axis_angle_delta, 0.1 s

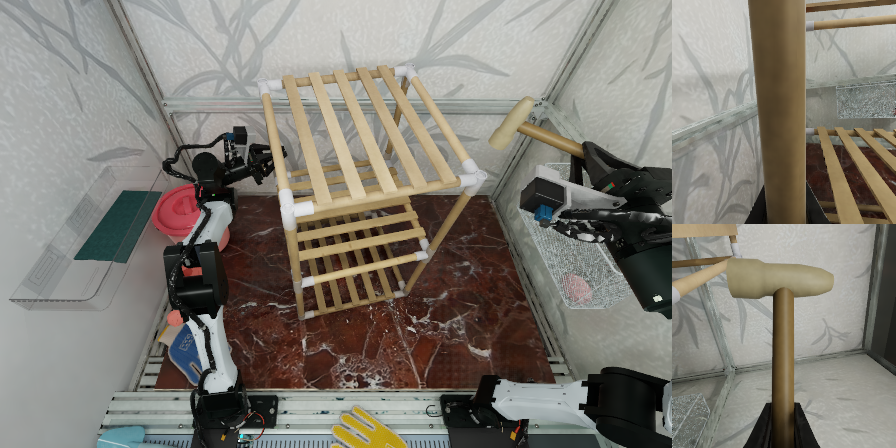R 194 -257 644, 99 4 11, -11 -12 99, 15. L 529 201 388, 36 -92 17, -92 -38 -10, 16. Camera -120 64 893, 63 -1 -78, 0 -100 1

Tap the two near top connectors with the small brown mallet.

right position: 0.0 0.0 0.0; rotation: 0.64 -0.40 -0.66 0.1; gripper: 0.0
left position: 2.5 -4.7 -2.8; rotation: -0.21 0.78 -0.60 9.0; gripper: 0.0
